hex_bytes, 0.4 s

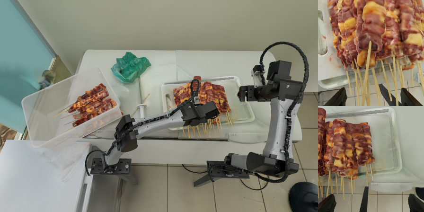R 396 667 412, 2 88 47, 100 -2 0, 93. L 170 794 381, 22 83 52, 98 -19 -11, 70. Camera 973, -1 88 47, 100 2 0

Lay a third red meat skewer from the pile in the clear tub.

80080080080080080000086287D80E82F8148823E9
